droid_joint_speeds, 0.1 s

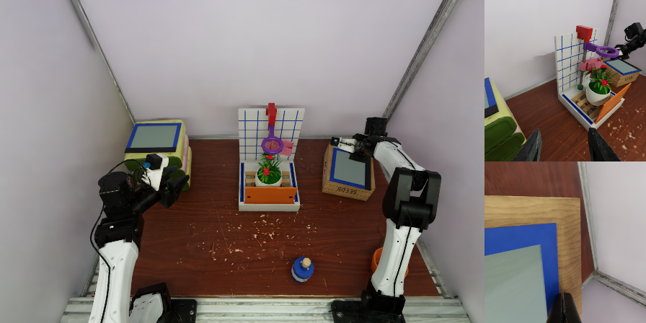R joints -9 127 104 -26 -3 -83, 577 -386 108, 61 -3 -79, 76 -26 60, 0. L joints 14 50 43 -9 48 12, 304 248 307, 79 -58 -21, -59 -81 0, 46. Camera -117 54 883, 63 2 -78, 1 -100 -1

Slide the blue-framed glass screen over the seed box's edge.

[0.01, -0.08, -0.10, -0.02, 0.01, 0.01, 1.00, 0.00, 0.00, 0.00, 0.00, 0.00, 0.00, 0.48]
